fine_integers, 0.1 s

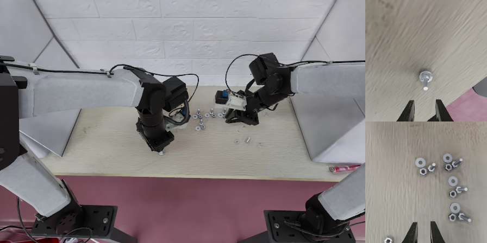R 306 -126 65, 12 53 -84, 99 -2 13, 16. L 203 102 54, 0 1 -100, -79 -62 -1, 26. Camera -85 12 569, 60 3 -80, 3 -100 -1
30648,-12580,6523,-19329,-19679,-6906,1623,20334,10172,5386,-28175,13690,90,2572

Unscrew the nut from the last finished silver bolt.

30656,-12582,6629,-19321,-19707,-6993,1624,20618,9862,4265,-28177,13776,-63,2630
